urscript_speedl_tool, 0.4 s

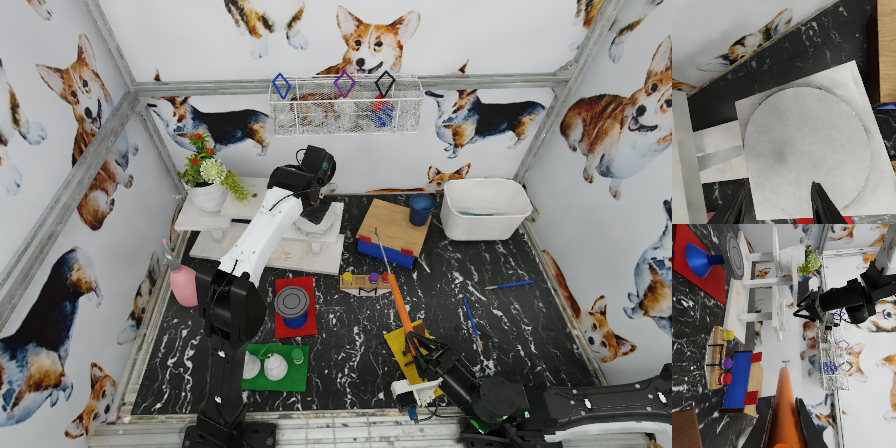R 144 686 275, -63 3 78, 3 -100 6, 16. L -82 651 611, -7 82 57, 87 33 -38, 44. Camera 884, -1 76 65, 100 1 0

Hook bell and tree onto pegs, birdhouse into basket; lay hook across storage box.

speedl(in_tool([-0.102, 0.035, 0.047, -0.10, -0.20, 0.05]), a=5) # right
rq_move(255) # right
speedl(in_tool([0.003, -0.001, -0.002, 0.00, 0.01, 0.00]), a=5) # left
rq_move(133) # left
